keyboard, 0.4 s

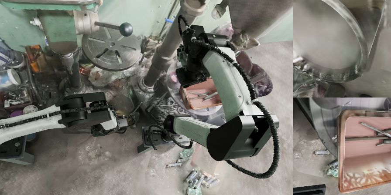R 324 532 336, 36 93 9, 88 -38 31, 39. L -21 971 264, -34 88 33, 8 37 -92, 34. Camera 1100, 25 88 41, 96 -27 0

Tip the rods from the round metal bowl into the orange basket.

L> a1 f1
